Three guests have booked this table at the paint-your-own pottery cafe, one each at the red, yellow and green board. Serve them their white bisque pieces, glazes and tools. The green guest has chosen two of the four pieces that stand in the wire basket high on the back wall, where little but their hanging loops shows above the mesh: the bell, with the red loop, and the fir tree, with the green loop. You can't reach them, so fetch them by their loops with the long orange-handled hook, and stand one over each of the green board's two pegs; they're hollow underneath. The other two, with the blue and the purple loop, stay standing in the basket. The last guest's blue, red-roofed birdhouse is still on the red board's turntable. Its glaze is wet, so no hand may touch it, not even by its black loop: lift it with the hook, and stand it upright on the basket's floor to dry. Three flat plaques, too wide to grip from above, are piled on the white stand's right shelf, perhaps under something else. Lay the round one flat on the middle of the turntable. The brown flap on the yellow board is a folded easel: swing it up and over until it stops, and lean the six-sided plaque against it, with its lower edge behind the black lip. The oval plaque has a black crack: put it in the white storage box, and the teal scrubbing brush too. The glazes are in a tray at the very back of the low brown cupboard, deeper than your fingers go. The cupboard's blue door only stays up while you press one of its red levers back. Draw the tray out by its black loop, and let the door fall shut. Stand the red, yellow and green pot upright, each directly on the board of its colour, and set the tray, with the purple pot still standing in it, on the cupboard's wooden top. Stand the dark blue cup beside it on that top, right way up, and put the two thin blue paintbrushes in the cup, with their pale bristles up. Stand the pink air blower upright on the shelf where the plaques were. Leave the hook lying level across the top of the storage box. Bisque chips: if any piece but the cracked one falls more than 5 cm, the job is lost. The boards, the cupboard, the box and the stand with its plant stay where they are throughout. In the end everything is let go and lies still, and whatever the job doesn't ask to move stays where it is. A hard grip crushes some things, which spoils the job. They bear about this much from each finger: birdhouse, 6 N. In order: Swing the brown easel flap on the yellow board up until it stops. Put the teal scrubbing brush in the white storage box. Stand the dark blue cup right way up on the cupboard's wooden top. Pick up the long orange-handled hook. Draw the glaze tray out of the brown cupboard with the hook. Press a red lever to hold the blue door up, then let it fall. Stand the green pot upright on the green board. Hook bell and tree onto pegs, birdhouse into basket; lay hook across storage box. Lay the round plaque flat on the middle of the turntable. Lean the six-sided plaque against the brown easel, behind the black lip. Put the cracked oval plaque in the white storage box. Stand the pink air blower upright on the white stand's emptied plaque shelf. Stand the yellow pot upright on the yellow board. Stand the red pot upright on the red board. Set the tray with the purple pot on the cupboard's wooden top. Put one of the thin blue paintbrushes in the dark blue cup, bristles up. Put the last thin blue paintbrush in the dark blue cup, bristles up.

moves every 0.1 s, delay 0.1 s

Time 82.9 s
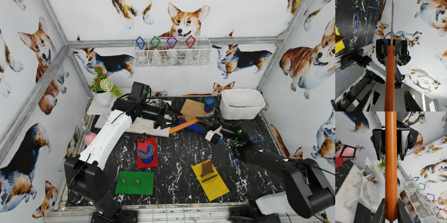C549 R525643362407479530531413537016 L509636355596529494529411535043

hold
L506502503500498500500
L512504506501497500500
L519505505502497499500
L522503503502498499500
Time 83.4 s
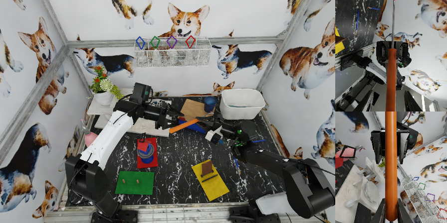C549 R525643362407479530531413537016 L511638355595529494529412537043

L516499503503498499500
L514498502503498499500
L512501503
L512504501
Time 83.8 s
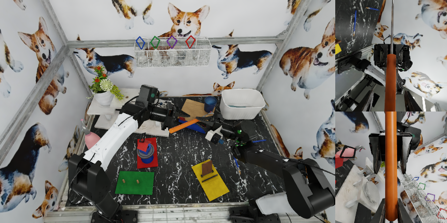C549 R525643362407479530532413538016 L517639355596529495529411536043

L509502501
L508499501501500499500
L508498500
L509498499501500499500
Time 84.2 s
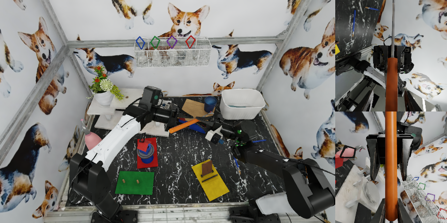C549 R525643362407479530532413538016 L520640355596529495529411536043

L507497499
L506498499502500499500
L505499498501501499500
L504500498
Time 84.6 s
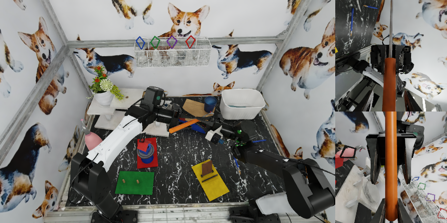C549 R525643362407480530531413538016 L522640354596528495528411535043

L503500499
hold
hold
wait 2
L501501500500500500460
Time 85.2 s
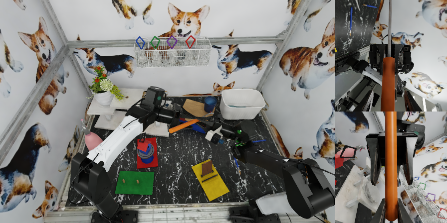C549 R525643362407480530531413538016 L523640354596528495528411535043

L501501500500500500460
L500501500500500500480
L500500500501500500486
L500500500501500500486
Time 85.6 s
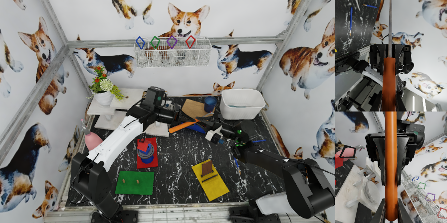C549 R525643362407480531532413538016 L523640354596528495528411535016

L500500500501500500486
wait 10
R500500500500499500521 L500500500
R499500500500499500521 L501500499
R506501496500498500518
R513503492500497500500 L500497500
R521505491 L499496501
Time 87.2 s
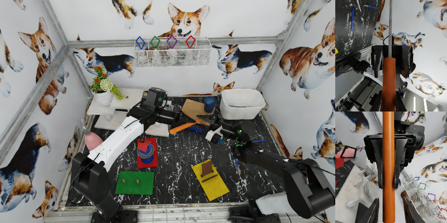C549 R526643361407480530531413538036 L523641354596529495529411535016

R526506490 L499495500
R524505491501499499500 L499496500
R521505491 L499496500
R517504492500500499500 L499496500
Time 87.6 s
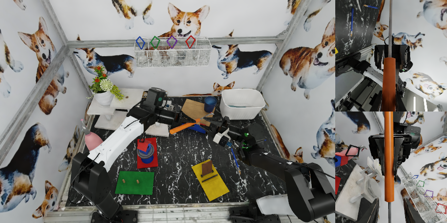C549 R533645359407480530531413538036 L523641354596529495529411534016

R515505494 L499496500
R511504496 L500496499
R508504499500500500500 L500496499
R505505500 L500497502505498500490
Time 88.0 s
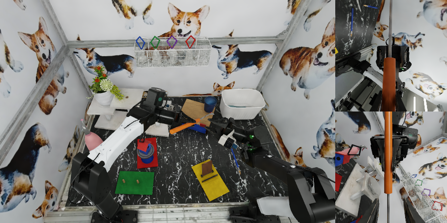C549 R537644358407480530531413537036 L523641354596529495529411534016

R504505500 L499498506511494500490
R503506502 L498511506517490502490
R503507502 L496524503521486505490
R503507503 L496534499523484507490
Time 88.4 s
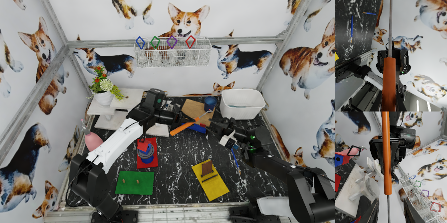C549 R538644357407479529531412536036 L522645354595531504528408528016

R502507503 L497536500525483507490
R501505503 L495536503526482507490
R500504502 L494534506527481507490
R501509508495504499500 L492532507528481507490
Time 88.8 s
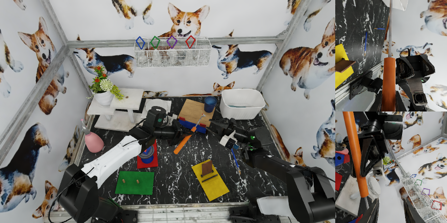C549 R538645357407479530531413537036 L522658350591536519533407517016

R501515514492508498500 L491530506528480507490
R502525523488512496500 L490529505528480506490
R502530530486516494500 L489528505528480506490
R503535533484518492487 L489528505526481506490
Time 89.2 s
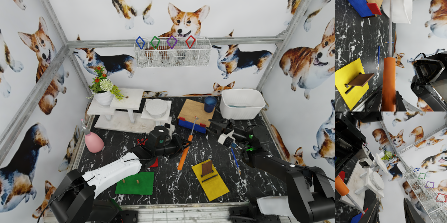C549 R539650361408484537532415543036 L520673347584539538541409503016

R503539534483518491487 L488527505524482506490
R502528526488514492493 L490513508519485504490
R503526526488514492491 L490512508518486504490
R503523527488515491491 L489516506517485505490
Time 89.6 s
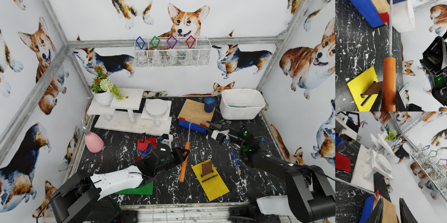C549 R540662369415499552533422553022 L519683344576536554547412492016

R503526530487516490488 L487525501517485507490
R504529531485517488493 L485529499516484508490
R505531530484518488490 L483526500517484507490
R506530528484518488494 L483524500517485507490
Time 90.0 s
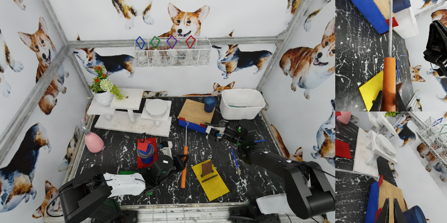C549 R542671377424515564535428560003 L517692342569534564554417486016

R506530526484518488500 L483523500515486507490
R507530526484518487500 L484520500513487507490
R507529524484517488500 L486515501511489506490
R507529522484517488500 L486513502509490505490
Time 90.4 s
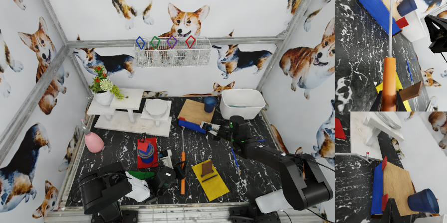C549 R544682384439536571538435566000 L515702339561532573562424482016

R504526518486515489500 L486513502507492505490
R501524514488514490500 L487515500504494506490
R498515513494509494500 L488511499503496505490
R495508513499506497500 L489507500503496505490
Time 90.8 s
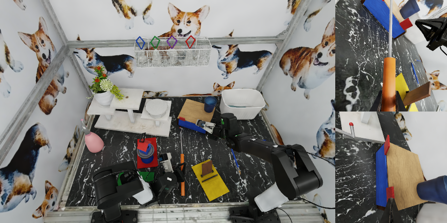C549 R545693388456554571541442570000 L514705339557530577565426481016

R498511512500502499500 L489506500503496504490
R500514511500499499500 L489507500502497505490
R502505518 L489508500501497505490
R504495525503498501500 L489508500501497505490
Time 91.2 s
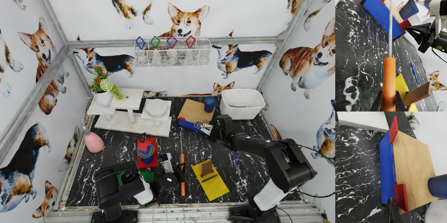C549 R546700389459559569541444572000 L514705339556529577565426481016

R504487532506498501500 L491507500501497504490
R501483532507497502500 L495505500501498503490
R499486524506496501500 L497503500
R498489520506496501500
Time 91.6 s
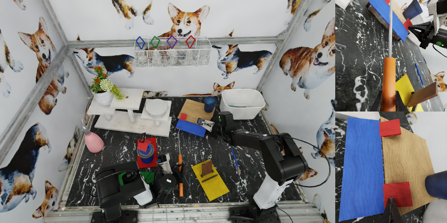C549 R549701396460559570543445571000 L512707339553531579568429482016

R498489518506496501500
R498490519506497501500
R497489516506497500500
R496491514506497500500
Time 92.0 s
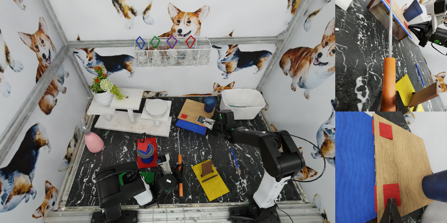C549 R551702400459558570543444571000 L511707339553530579568429482016

R497494512505497500500
R498496512504498500500
R498497511504498500500
R499499509503498499500
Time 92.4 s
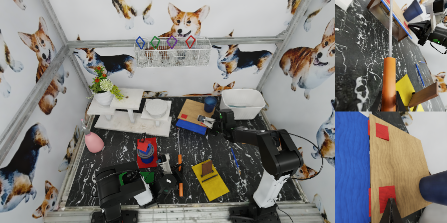C549 R551702402459556571543443570000 L511707339553530579568429482016

R499501507
R499501506
R499501505
R499501505
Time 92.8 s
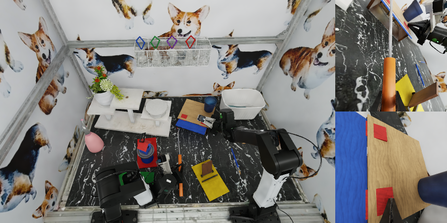C549 R551702403458555572543442569000 L511707339553530579568429482016

R499501505
R499501504
R500501502
hold
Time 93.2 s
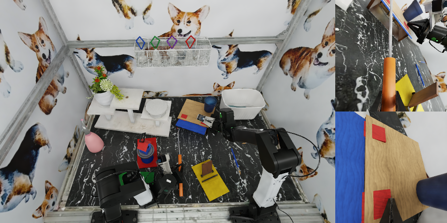C549 R550701404458554572542441569000 L511707339553530579568429482016

hold
R500502499
hold
R501502499
R500502499
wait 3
L500506498498503504490
L500512497495506508490
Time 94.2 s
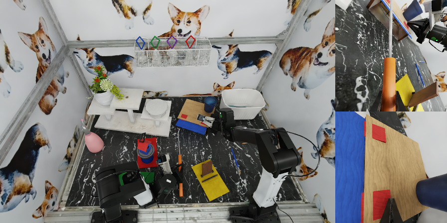C549 R550701404458554572541441569000 L512707339553531579568429481016

L500517493492510513490
L500519492490513516490
L502515492490515517490
L504514492490516518490
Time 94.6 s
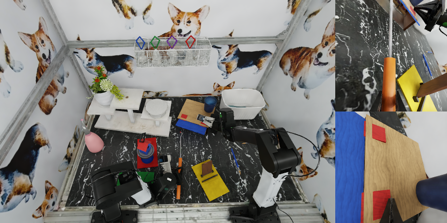C549 R550701404458554572541441569000 L511713337556545569575437480016

L506509496491516516490
L507505501492515514490
L508503506494512512490
L509501509495511510490
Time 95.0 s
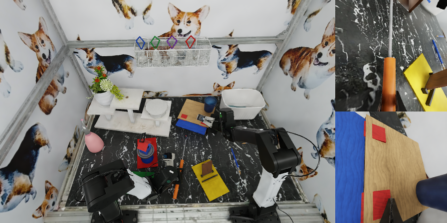C549 R550701404458554572541441569000 L512715337558557559580444476016

L512499520497508507490
L513499532498506505490
L514501540499504504490
L514500541499503503490
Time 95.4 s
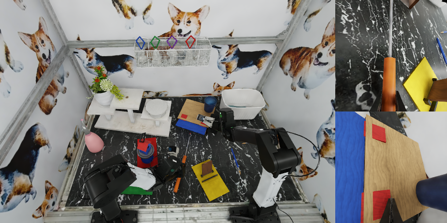C549 R550701404458554572541441569000 L515715344557562554581448473016

L511498528500503502490
L512497529
L513497533
L511497530
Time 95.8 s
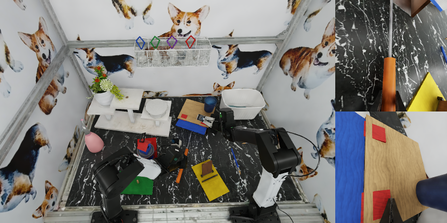C549 R550701404458554572541441569000 L519716355557563552581449473016

L511495533
L511495534500501500490
L510496529
L508496526
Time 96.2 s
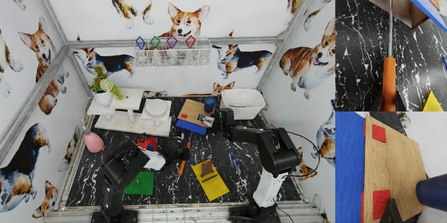C549 R550701404458554572542441569000 L522716365557563553581448473016

L506496522501501501490
L508496523
L507495523
L506495521
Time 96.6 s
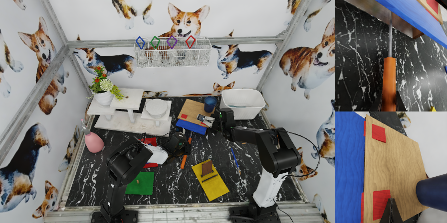C549 R550701404458554572542441569000 L524716372557563553581449473016

L506496520
L506496521
L506497521500500501490
L507496520
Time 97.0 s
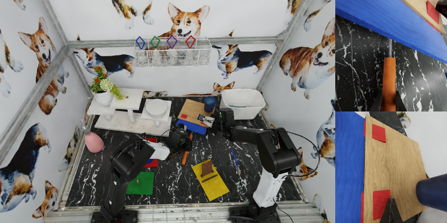C549 R550701404458554572542441569000 L526716377557563553581449473016

L508495518501500501490
L506496514
L504498512
L502497510
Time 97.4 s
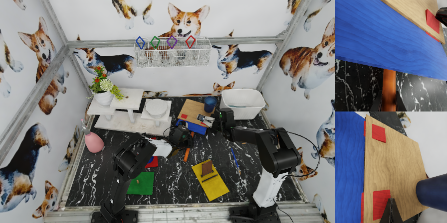C549 R550701404458554572542441569000 L529716381557562554582449473016

L502495509
L500489508
L500484507
L499482506
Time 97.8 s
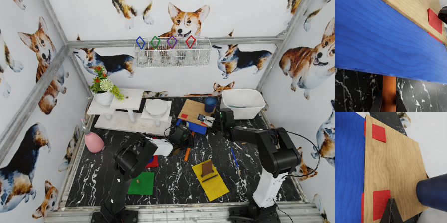C549 R550701404458554572542441569000 L529716381556564553582450473016

L499478505
L500476506
L500475506
L500471509503500498490
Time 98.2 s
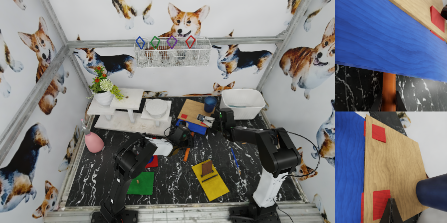C549 R550701404458554572542441569000 L529716381556565552583450474016

L500468511503500497490
L500469508504499496490
L500470504505499496490
L500471498505499496490
